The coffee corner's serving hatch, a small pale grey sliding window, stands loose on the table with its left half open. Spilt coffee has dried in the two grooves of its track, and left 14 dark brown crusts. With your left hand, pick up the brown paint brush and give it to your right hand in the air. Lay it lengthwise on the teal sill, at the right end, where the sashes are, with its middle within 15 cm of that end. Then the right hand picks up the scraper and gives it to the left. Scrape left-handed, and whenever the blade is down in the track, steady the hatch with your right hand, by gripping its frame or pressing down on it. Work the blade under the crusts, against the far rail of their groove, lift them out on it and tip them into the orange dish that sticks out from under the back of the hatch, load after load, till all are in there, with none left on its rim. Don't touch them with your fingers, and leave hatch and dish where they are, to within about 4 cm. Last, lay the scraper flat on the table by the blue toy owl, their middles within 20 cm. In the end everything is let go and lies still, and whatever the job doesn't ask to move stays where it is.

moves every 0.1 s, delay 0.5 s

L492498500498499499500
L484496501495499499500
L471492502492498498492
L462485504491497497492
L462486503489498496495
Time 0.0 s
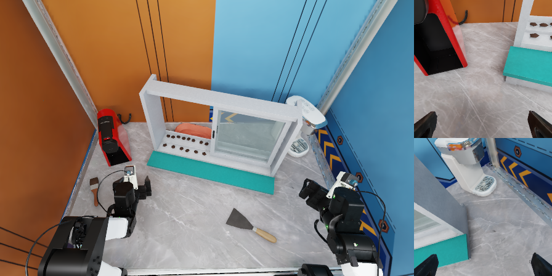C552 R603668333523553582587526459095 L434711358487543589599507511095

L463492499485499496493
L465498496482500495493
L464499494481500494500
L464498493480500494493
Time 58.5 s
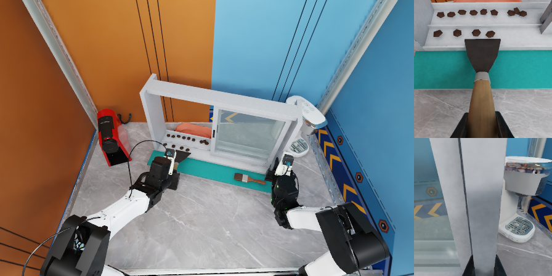C552 R582685371525512596597498475017 L473703362517569571597501477026

L502508509505500498490
L503507509506500498490
L502508509506500499490
L502508509506500499490
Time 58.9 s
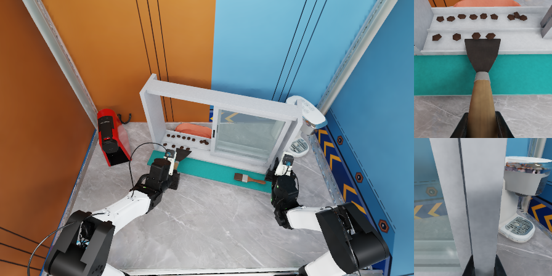C552 R582685371525512596597498475017 L474705365518564574597500476026

L501508506504500499490
L500508504
L499504500
L497501496502499500490
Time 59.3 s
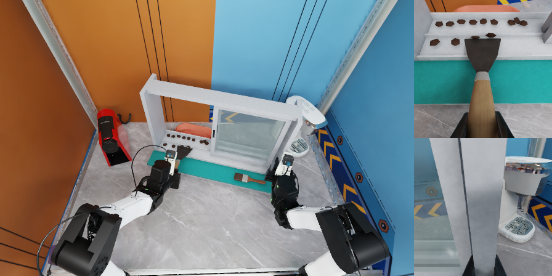C552 R582685371525512596597498475017 L475708368519560578597500476026

L496496493
L496492490503499500490
L497484490504500499490
L498477492506500499490
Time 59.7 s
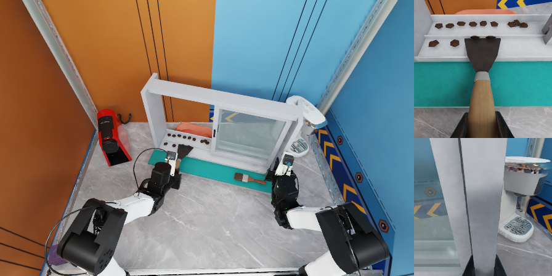C552 R582685371526512596597498474017 L475709369520557580597500476026

L500472499507500498490
L502470504508500498490
L506479518506500499490
L510484531505500499490
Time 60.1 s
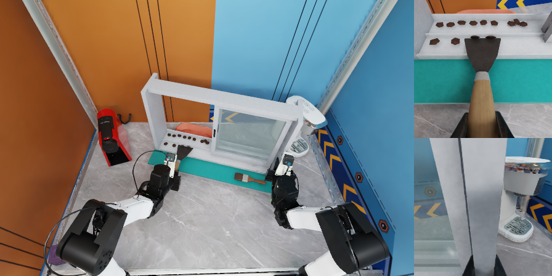C552 R582685371526512596597498474017 L475710367520556581597500476026

L514486543504499499490
L514492545503499499490
L511498538501499500490
L509503533499500501490
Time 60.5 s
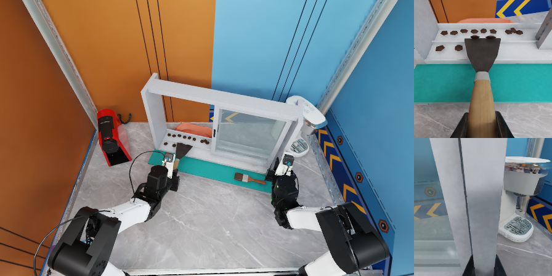C552 R582685371526512596597498474017 L474705366521552583597500475026

L506504523494500502490
L504504516490500503490
L502500508486500504490
L501499504484500505490
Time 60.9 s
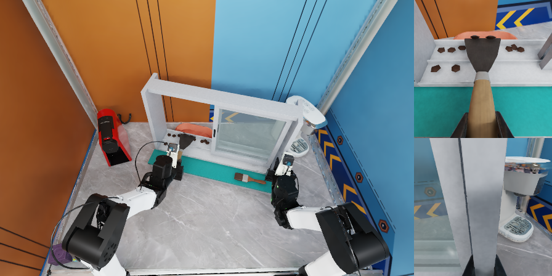C552 R582685371526512596597498474017 L478703378521549585597500476026

L500497500481500506490
L499497497480500506490
L499495496479500506490
L498495496479500506490
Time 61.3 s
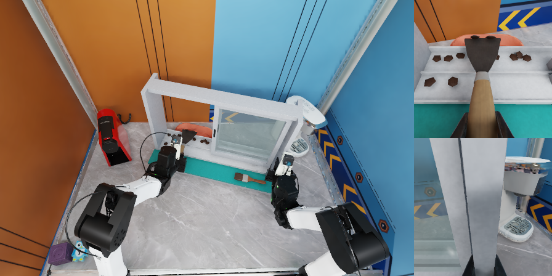C552 R582685371526512596597498474017 L480703387520554582597500476026

L498499496483500505490
L498502495486499504490
L496502490490499503490
L497497490494500501490
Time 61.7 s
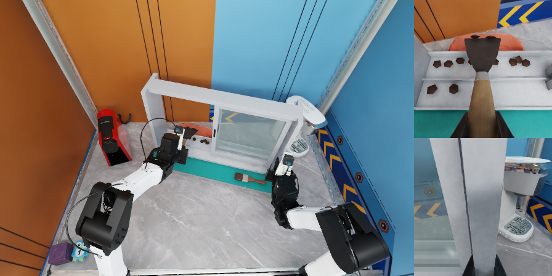C552 R582685371526512596597498474017 L481696390518564575597501476026

L489490484498500500490
L481483479501500499490
L472483470
L468481469504501498490
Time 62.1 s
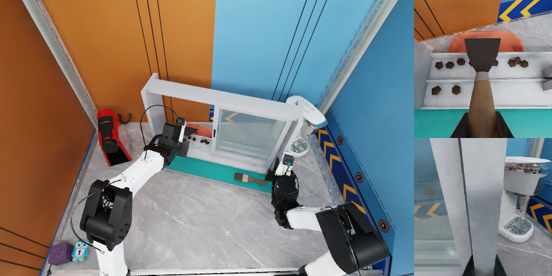C552 R582685371526512596597498474017 L481693390516572567597501475026

L473482473505501498490
L474487474505502498490
L475490473505502499490
L476491473504503499490
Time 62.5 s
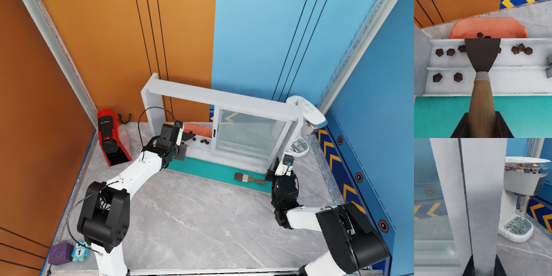C552 R582685371526512596597498474017 L476695384515576564597501476026

L476490476505502499490
L478489480506502498490
L482491483506501498490
L491498492505501499490
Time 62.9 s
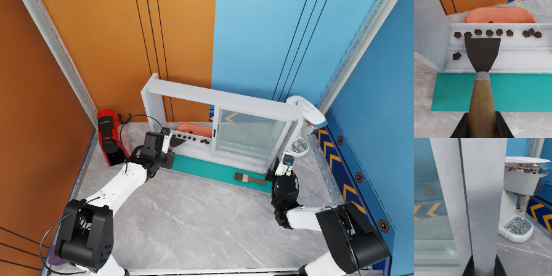C552 R582685371526512596597498474017 L465695374515575565597500477026

L499502500505502499490
L503503504504502499490
L502505504503502499490
L502506504
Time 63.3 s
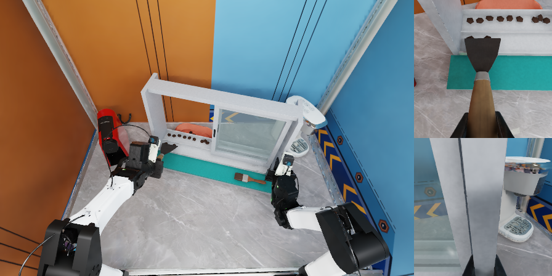C552 R582685371526512596597498474017 L456695366515573566598500478026

L502509502
L502510501499501500490
L502510501
L502507502
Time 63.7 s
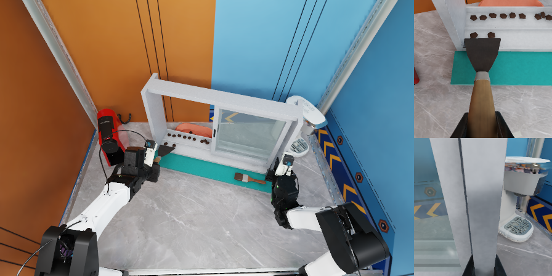C552 R582685371526512596597498474017 L456696365516571569597501477026

L502506500
L502506499
L502505499
L502503499
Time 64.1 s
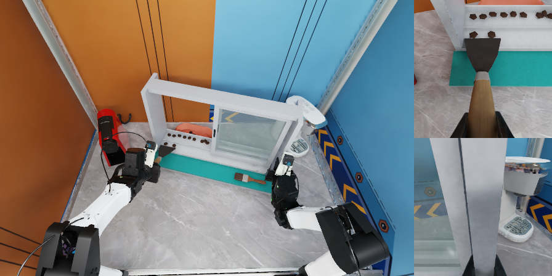C552 R582685371526512596597498474017 L456699366516571568597501477026

L502502500
L502501499
L502502499
L502502499
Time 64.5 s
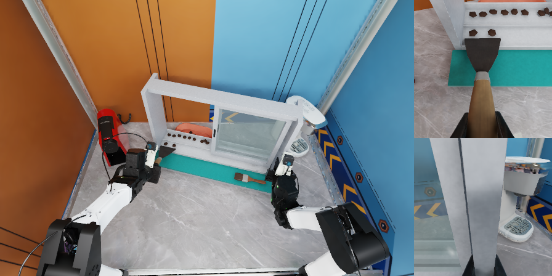C552 R582685371526512596597498474017 L456701366516571568597501477026

L502502499
L501501499
hold
hold
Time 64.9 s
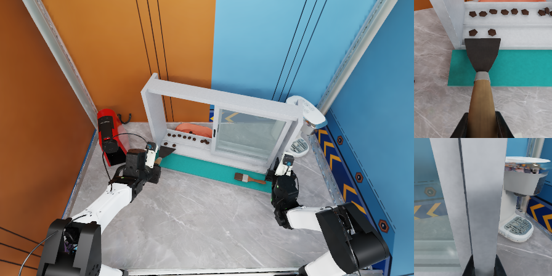C552 R582685371526512596597498474017 L456701366516571569597501477026

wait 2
L501502501
L502505503501500500490
L502511502
L502517500
L502513502501500500490
L502511504502500500490
L503511505502500499490
L503510505503500499490
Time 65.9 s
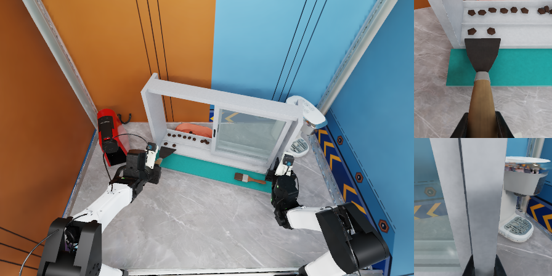C552 R582685371526512596597498474017 L456703366517571569597500476026

L504510506504500499490
L504510507505500498490
L504509508505500498490
L505508509505499498490
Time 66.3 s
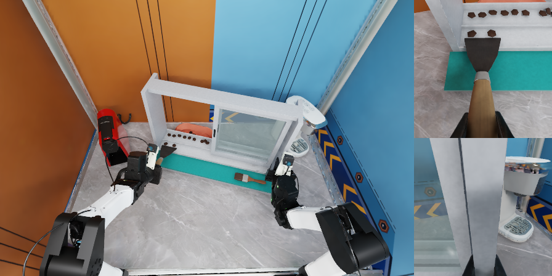C552 R582685371526512596597498474017 L456704369517567572597501476026

L505508509505499498490
L504508509505499498490
L503508505503499498490
L502508503
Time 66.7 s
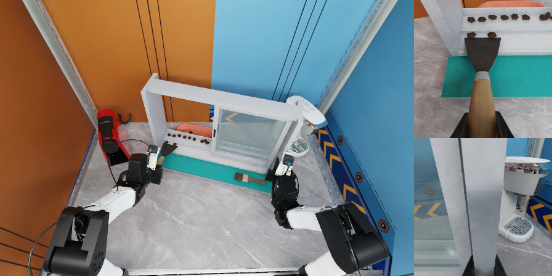C552 R582685371526512596597498474017 L457707371518563576597501476026

L501504499501499499490
L500500496502499499490
L499496493
L498491491503499498490
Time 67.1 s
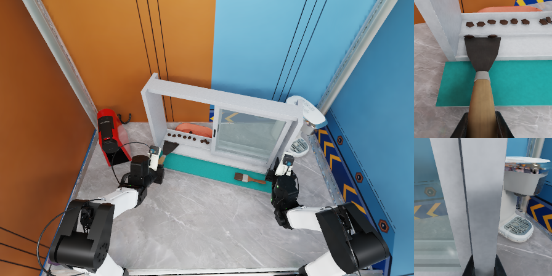C552 R582685371526512596597498474017 L458709373519559579597501475026

L498483492504499498490
L498476493506499498490
L501470500507499497490
L503469503507498497490
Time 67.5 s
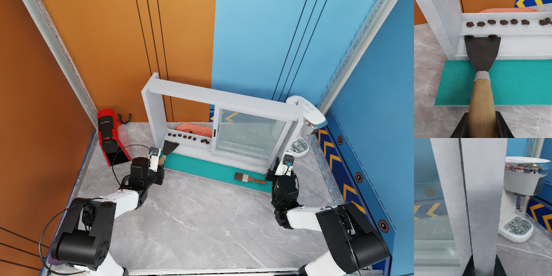C552 R583685371526512596597498474017 L458710373520557580597501475026

L515476511505498497490
L527482519504498498490
L536485527503498498490
L536490531502497499490
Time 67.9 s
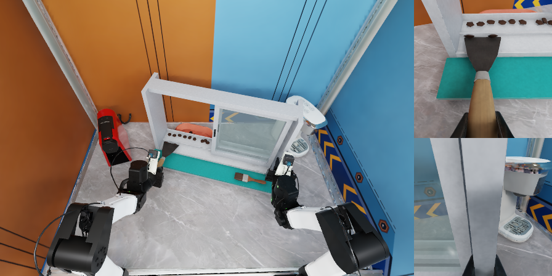C552 R583685371526512596597498474017 L458708371520555581597501475026

L522494523501496499490
L517497522501495499490
L517498523500495499490
L518500525498496500490
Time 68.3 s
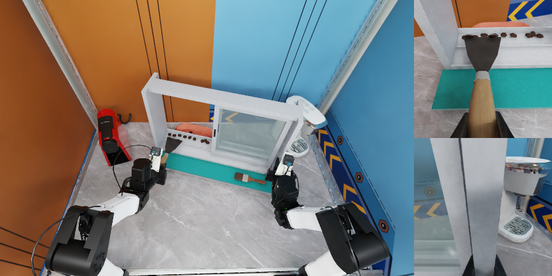C552 R583685371526512596597498474017 L466703374523551583596501473026

L518502521495497501490
L509500515491497503490
L502501510487497504490
L499496505484497505490
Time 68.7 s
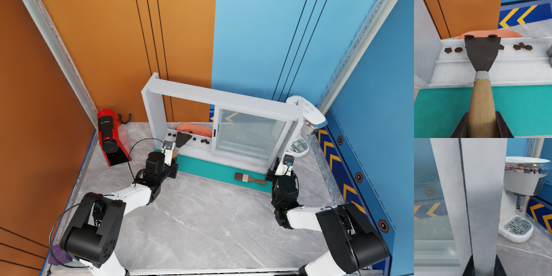C552 R583685371526512596597498474017 L473703380523551583596501473026

L497493501482497505490
L496492499481497506490
L496492497480497506490
L497493498481497505490
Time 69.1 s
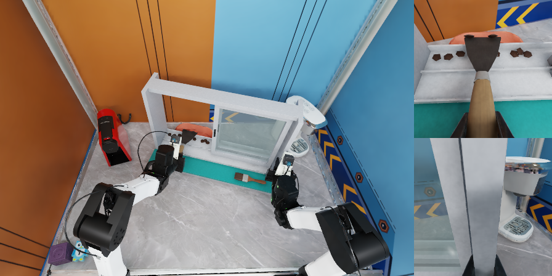C552 R583685371526512596597498474017 L479703387522556580596501473026

L497494499483497505490
L496498497487497504490
L495501494491498503490
L494495490496498501490
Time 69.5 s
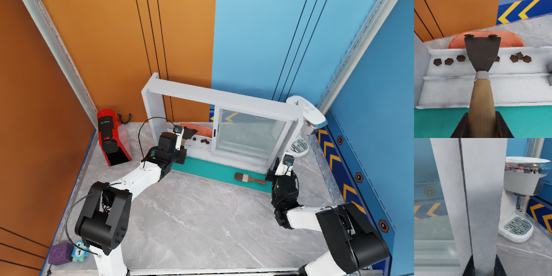C552 R583685371526512596597498474017 L480697390519566573596501473026

L496484491501497499490
L496483479504497498490
L494484465506497498490
L495482467507498497490
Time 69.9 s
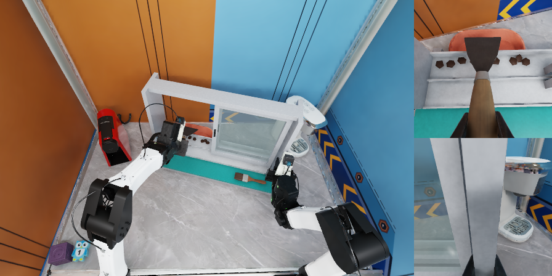C552 R583685371526512596597498474017 L480693391517573566596501474026

L499484476509498497490
L500488486509498497490
L499494489507497498490
L500497497505497498490
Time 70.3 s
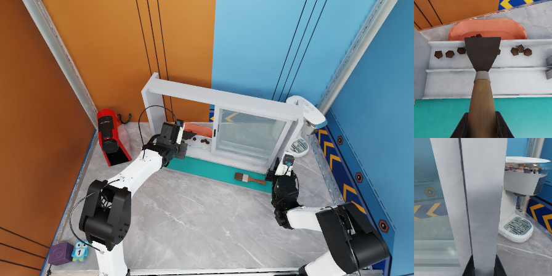C552 R583685371526512596597498474017 L478697384516576563597501474026

L501495505506497498490
L500494508506497498490
L500497507505497499490
L499500505503497499490
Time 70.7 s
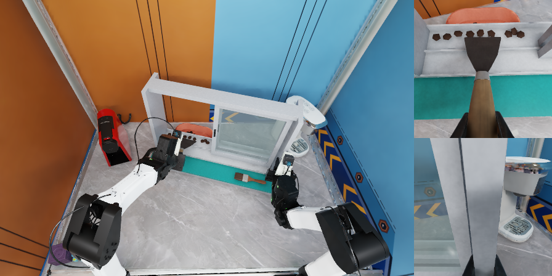C552 R583685371526512596597498474017 L478698375518574565596501473026

L499504504501497500490
L498507503
L498510502
L498509501
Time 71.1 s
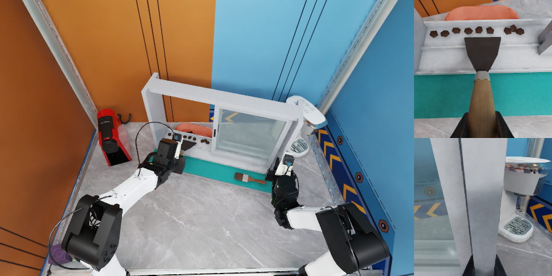C552 R583685371526512596597498474017 L479699375518572567596500473026

L498505502
L498502502
L498500503
L498500502
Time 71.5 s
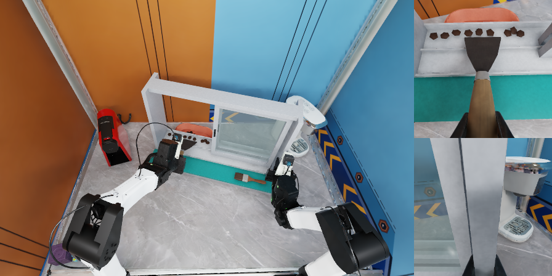C552 R583685371526512596597498474017 L479700376519571568596500473026

L498501502
L498501501
L498501501
hold
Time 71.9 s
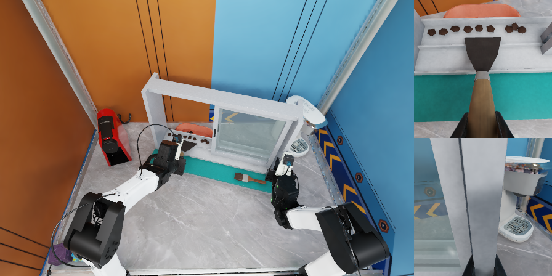C552 R583685371526512596597498474017 L479702376519571568596500473026

hold
hold
hold
hold
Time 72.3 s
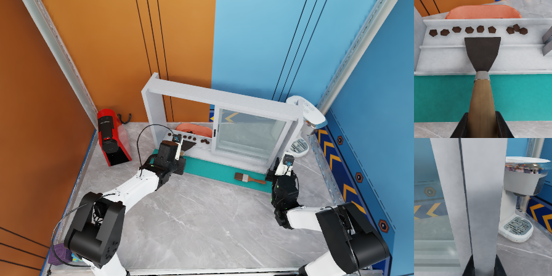C552 R583685371526512596597498474017 L478702376517571568597500475026

hold
L501502501
L501505503501501500490
L500511502
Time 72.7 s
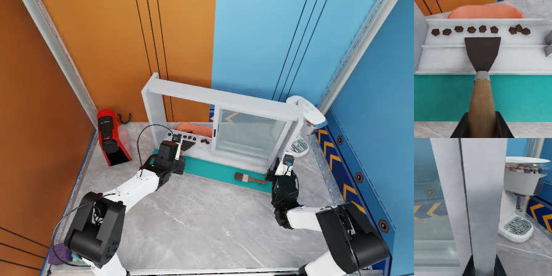C552 R583685371526512596597498474017 L478702376516571569597501476026

L498516500500501500490
L499513502501501499490
L499511503501501499490
L500511505502501499490
L501510506502501500490
L501510507503501500490
L501510508503501499490
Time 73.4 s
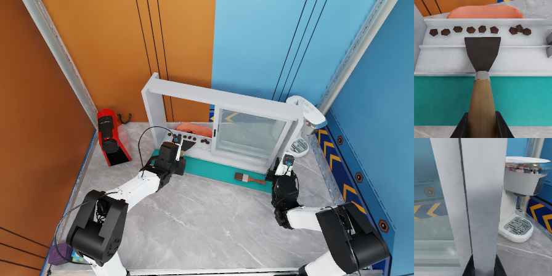C552 R583685371526512596597498474017 L478704377517569570597500476026

L501509508504501499490
L501509508504501499490
L501509508504501499490
L501509509504501499490
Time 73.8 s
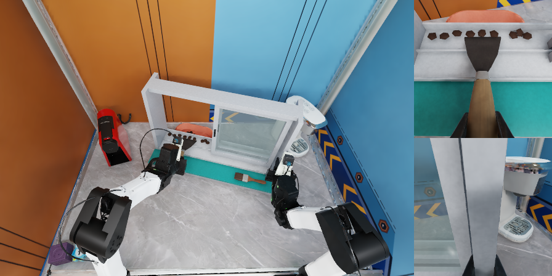C552 R583685371526512596597498474017 L479706380518566573597500476026

L500508506503501500490
L499508504
L498504501
L497501498502501500490
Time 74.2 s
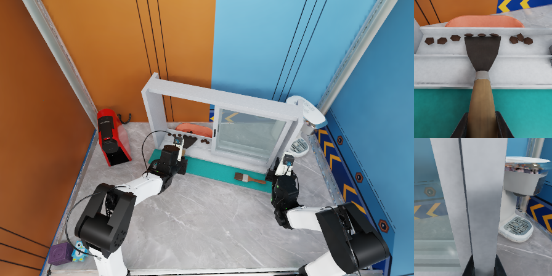C552 R583685371526512596597498474017 L480708383519562576597500476026

L496496495
L495492492503501500490
L496483492503500499490
L496475492504500499490
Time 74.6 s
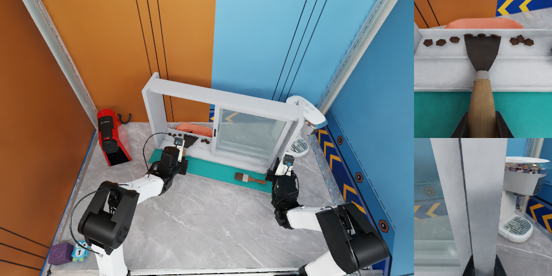C552 R583685371526512596596498474017 L481709384520559578597500475026

L497468498506500499490
L498464502508500498490
L500475510506500499490
L503488516503500500490
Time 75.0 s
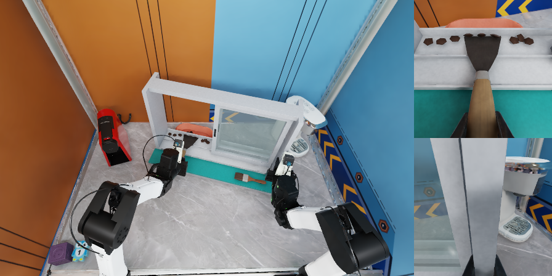C552 R583685371526512596596498474017 L480710382520558579597500475026

L503492518498500501490
L503496517493500502490
L501495510488501504490
L500494504485501505490
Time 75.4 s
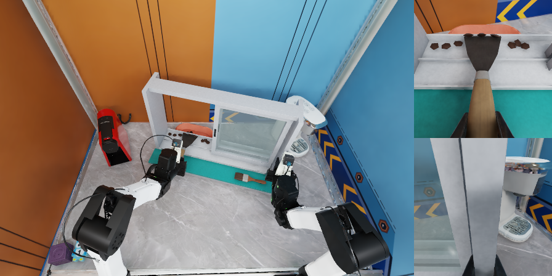C552 R583685371526512596596498474017 L480705382520555581597500476026

L498491501483501506490
L496490498481501506490
L496489498481501506490
L496489498481500505490
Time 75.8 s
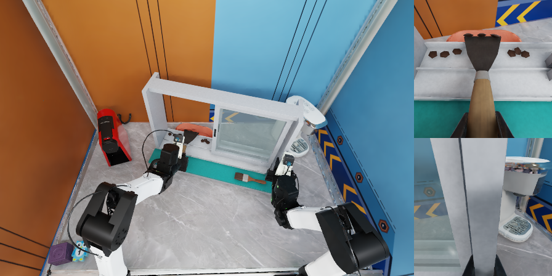C552 R583685371526512596596498474017 L482703387520558579597500476026

L495494497484500504490
L494498496488500503490
L492497492491500502490
L493490493495499500490
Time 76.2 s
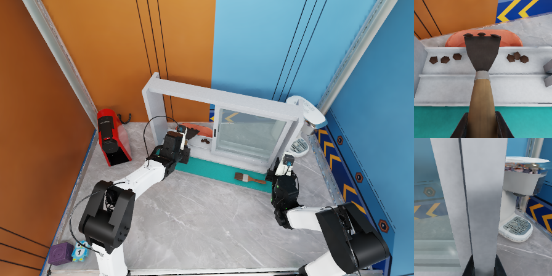C552 R583685371526512596596498474017 L483697390517568572597501475026

L501485485499499499490
L509481476503498498490
L516482465504498497490
L522481460505499497490
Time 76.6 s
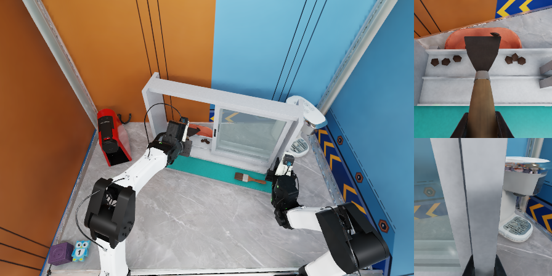C552 R583685371526512596596498474017 L483694390515575564597502475026

L521478468507499496490
L517483476507499496490
L512488481506498497490
L509490487506498497490
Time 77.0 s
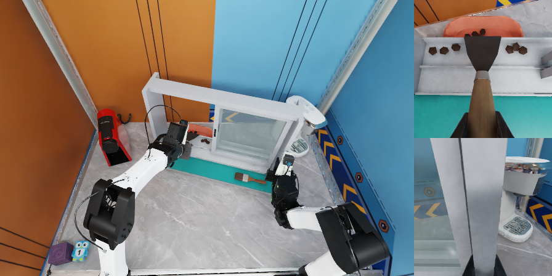C552 R583685371526512596596498474017 L485696383514578561597502476026

L505493496505498498490
L501493503505498497490
L498493507505498497490
L498495506504499498490
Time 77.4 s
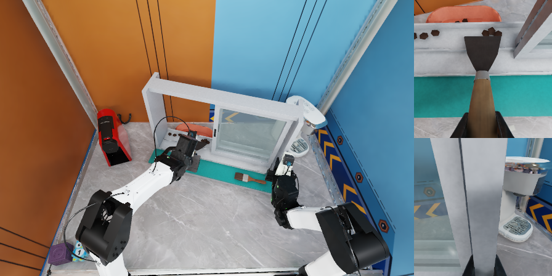C552 R583685371526512596596498474017 L493696372516576563597501474026

L497498504
L497500504
L497504503501499500490
L497506502500499501490
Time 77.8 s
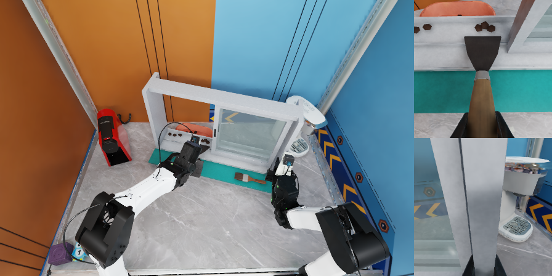C552 R583685371526512596596498474017 L495698371517574565597500474026

L497507502
L496506502
L496504501
L496501502
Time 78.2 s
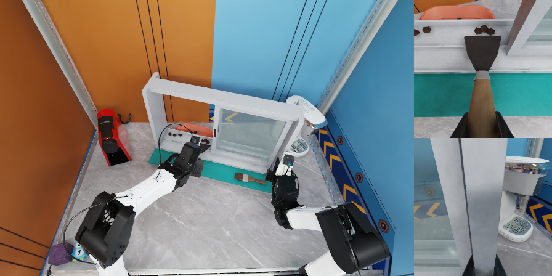C552 R583685371526512596596498474017 L496699371518573566597500474026

L496500501
L496500501
L496501501
L497500501
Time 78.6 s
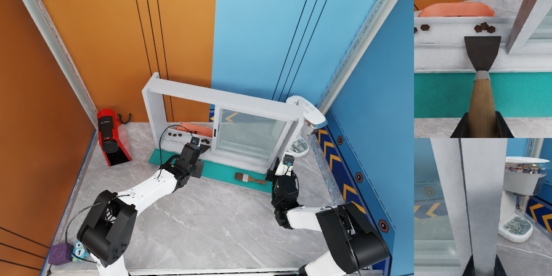C552 R583685371526512596596498474017 L496701372517573566597500474026

L497500501
L497500501
L498500501
L498500501
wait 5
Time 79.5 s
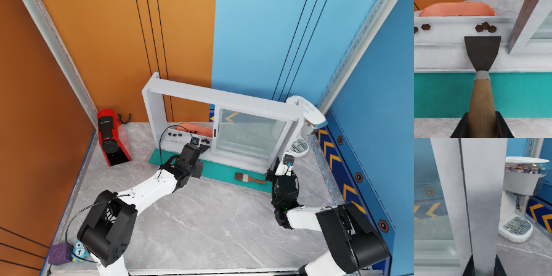C552 R583685371526512596596498474017 L495701372517573566597500475026

L502502500
L504505501
L506512500
L508518498
L509514500502501500490
L508512500502501500490
L508512502503501499490
L508511503503502499490
